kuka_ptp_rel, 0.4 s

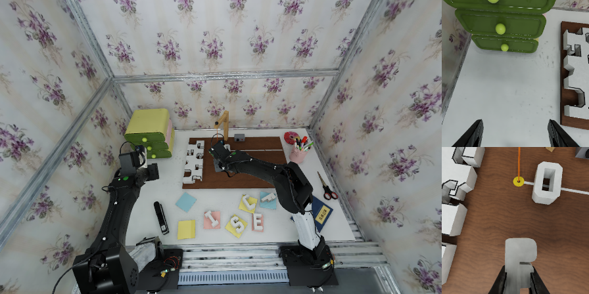R joints 44 122 96 -33 18 29, 411 27 91, 57 11 -81, 18 -98 -1, 19. L joints 11 65 51 -32 2 2, 323 361 186, 70 10 -71, 14 -99 0, 67. Camera -124 35 866, 64 0 -77, -2 -100 -2

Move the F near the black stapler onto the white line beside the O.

R: PTP_REL {A1 -4.80, A2 4.01, A3 6.33, A4 -1.85, A5 -0.57, A6 -1.05}
R: GRIP(16.7)
L: GRIP(68.4)
